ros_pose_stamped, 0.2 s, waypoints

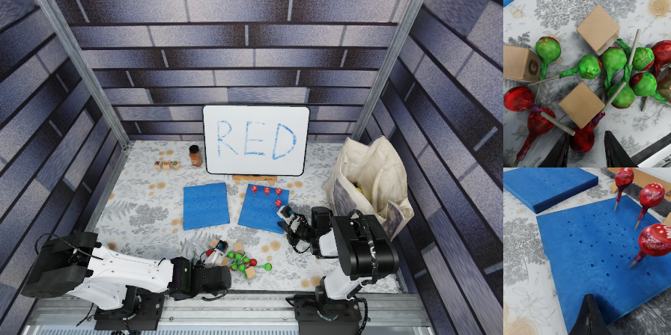R 275 -182 31, 53 68 -51, 80 -60 4, 0. L 102 39 30, 44 -25 -86, -49 -87 0, 35. Camera -142 -76 873, 64 0 -77, 0 -100 0
right_pose: {position: {x: 0.2748, y: -0.1819, z: 0.0311}, orientation: {x: -0.772, y: -0.396, z: -0.451, w: 0.208}}
right_gripper: {position: 0.0000}
left_pose: {position: {x: 0.1018, y: 0.0386, z: 0.0297}, orientation: {x: 0.932, y: -0.246, z: 0.255, w: 0.069}}
left_gripper: {position: 0.0353}

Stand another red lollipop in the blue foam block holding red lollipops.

right_pose: {position: {x: 0.2670, y: -0.1844, z: 0.0196}, orientation: {x: -0.789, y: -0.388, z: -0.425, w: 0.214}}
right_gripper: {position: 0.0007}
left_pose: {position: {x: 0.1026, y: 0.0424, z: 0.0212}, orientation: {x: 0.933, y: -0.251, z: 0.249, w: 0.068}}
left_gripper: {position: 0.0354}
